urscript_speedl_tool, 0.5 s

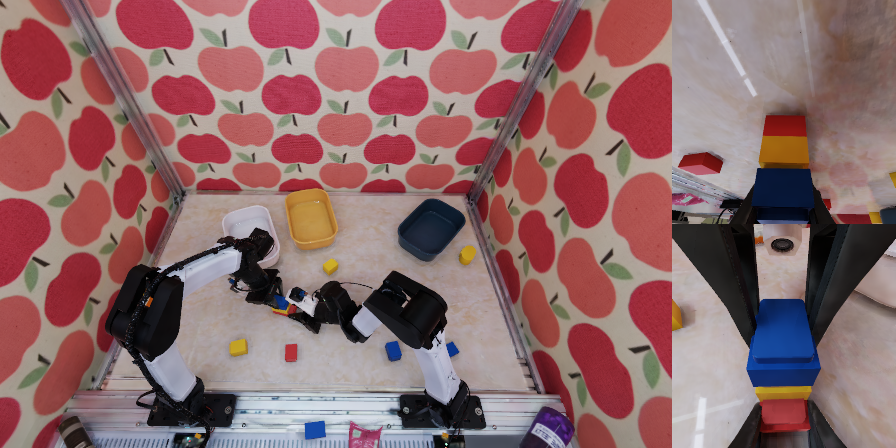R -121 877 372, -86 45 24, 27 0 96, 31. L -165 835 384, 37 92 -12, 26 2 97, 31. Camera 894, 0 78 63, 100 -1 0

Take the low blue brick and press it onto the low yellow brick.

speedl(in_tool([0.000, 0.000, 0.000, 0.00, 0.00, 0.00]), a=5) # right
rq_move(190) # right
speedl(in_tool([-0.012, 0.002, 0.001, 0.00, -0.06, 0.05]), a=5) # left
rq_move(181) # left
